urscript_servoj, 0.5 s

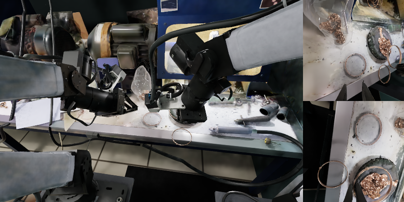R joints 39 84 47 -34 -6 -61, 224 -2 66, 19 30 -93, 95 17 25, 3. L joints 11 63 25 -25 39 6, 237 148 73, 46 -55 -70, -21 -83 52, 20. Camera -77 -1 430, 69 18 -70, 17 -98 -9
servoj([0.6842, 1.4643, 0.8233, -0.5880, -0.1050, -1.0705]) # right
rq_move(245) # right
servoj([0.1854, 1.1073, 0.4279, -0.4414, 0.6798, 0.1002]) # left
rq_move(199) # left

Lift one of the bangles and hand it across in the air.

servoj([0.8728, 1.5768, 0.9146, -0.5296, -0.0591, -1.1813]) # right
rq_move(252) # right
servoj([0.2850, 1.3216, 0.6588, -0.7290, 0.8723, 0.6933]) # left
rq_move(192) # left
